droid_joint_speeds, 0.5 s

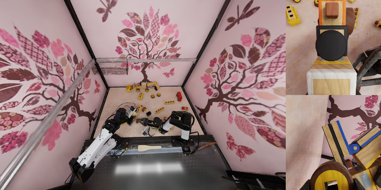R joints 63 110 27 77 -10 -104, 170 99 102, 28 95 -10, -18 16 97, 51. L joints -30 37 37 -39 12 9, 191 152 181, 54 -55 -63, -71 -71 1, 31. Camera -140 80 871, 64 -3 -77, -4 -100 0

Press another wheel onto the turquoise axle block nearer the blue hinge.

[0.00, -0.02, 0.02, -0.05, 0.01, 0.01, 0.89, 0.00, 0.00, 0.00, 0.00, 0.00, 0.00, 1.00]
